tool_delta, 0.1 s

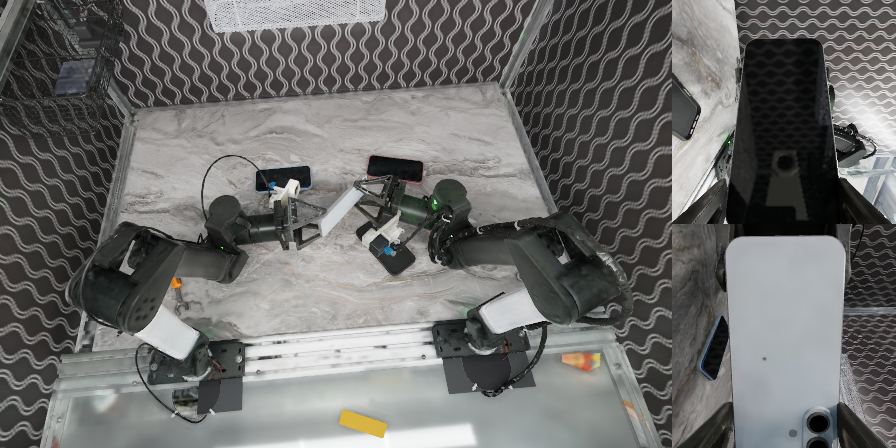R 36 673 412, -94 2 35, -1 -100 2, 72. L -40 673 351, 99 -2 11, -2 -100 3, 71. Camera 848, -2 89 46, 100 2 0

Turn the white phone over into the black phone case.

R500500500500500500521 L500500500500500500460
